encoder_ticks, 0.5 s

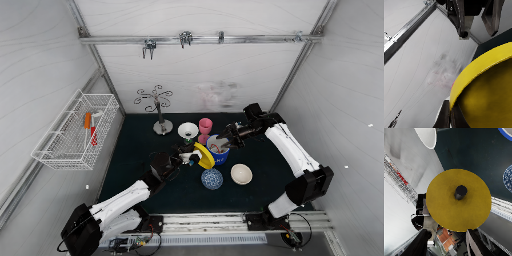R joints 16 92 95 -72 -59 49, 276 -75 300, -7 87 -48, -39 -47 -79, 49. L joints -42 60 32 28 1 53, 273 54 283, 72 -69 1, -41 -45 -79, 4. Camera -131 64 888, 64 -1 -77, -2 -100 0
2228,3097,3133,1225,1374,2608,49,1569,2726,2409,2367,2064,2648,4

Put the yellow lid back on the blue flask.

2228,3097,3133,1227,1374,2612,50,1690,2834,2401,2672,2382,2736,0
